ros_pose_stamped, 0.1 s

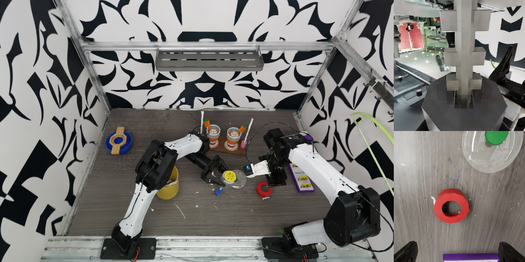R 236 -240 128, 6 2 -100, 99 10 6, 79. L 210 -68 156, -63 -77 -7, 77 -63 0, 48. Camera -151 59 883, 64 -1 -77, -1 -100 1
right_pose: {position: {x: 0.2356, y: -0.2397, z: 0.1276}, orientation: {x: 0.669, y: 0.743, z: 0.027, w: 0.013}}
right_gripper: {position: 0.0790}
left_pose: {position: {x: 0.2097, y: -0.0677, z: 0.1563}, orientation: {x: 0.661, y: 0.312, z: -0.617, w: 0.293}}
left_gripper: {position: 0.0480}

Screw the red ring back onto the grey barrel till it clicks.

right_pose: {position: {x: 0.2350, y: -0.2552, z: 0.0853}, orientation: {x: 0.631, y: 0.775, z: 0.014, w: 0.015}}
right_gripper: {position: 0.0793}
left_pose: {position: {x: 0.2095, y: -0.0677, z: 0.1561}, orientation: {x: 0.661, y: 0.312, z: -0.617, w: 0.292}}
left_gripper: {position: 0.0051}
